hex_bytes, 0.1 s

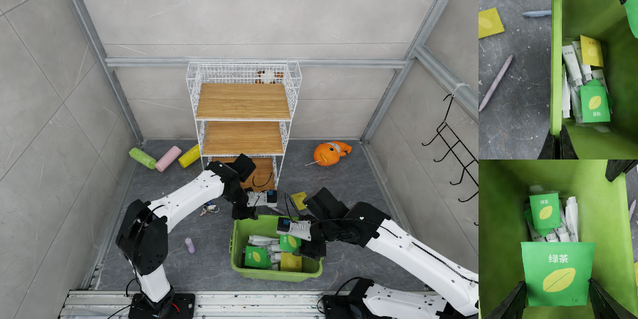R 171 705 272, -42 90 11, 18 -4 98, 63. L 49 727 367, 49 86 -13, -7 -11 -99, 3. Camera 883, 0 76 65, 100 0 0

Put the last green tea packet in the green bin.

7F47F98218127E2800BE3800800800800800800FFF
